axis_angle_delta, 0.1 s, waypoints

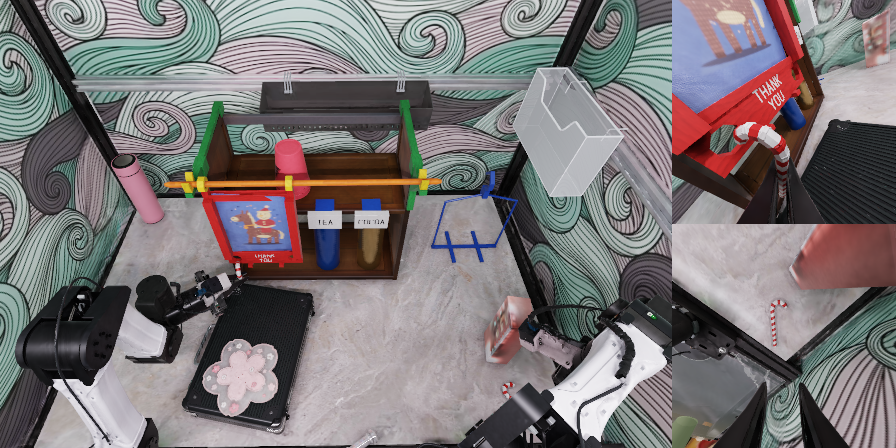R 105 -460 166, 5 -5 -100, 68 -73 7, 34. L 353 161 140, 57 -82 -6, -73 -47 -49, 10. Camera -127 -54 880, 65 0 -76, -1 -100 -1

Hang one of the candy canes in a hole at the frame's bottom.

right position: -0.9 1.1 -0.4; rotation: 0.67 0.66 0.32 2.9; gripper: 3.3
left position: 0.0 0.0 0.0; rotation: 0.19 0.98 -0.06 0.6; gripper: 0.0
